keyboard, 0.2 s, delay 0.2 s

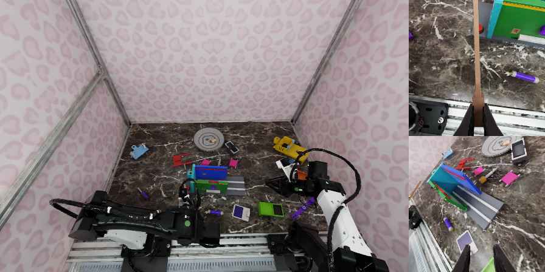R 282 712 350, -72 55 42, 68 46 57, 24. L -69 729 217, -7 86 51, 99 -2 17, 12. Camera 874, 0 75 66, 100 0 0

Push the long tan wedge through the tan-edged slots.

R> x1 L> d14 f44 s2 e1 j2 x12
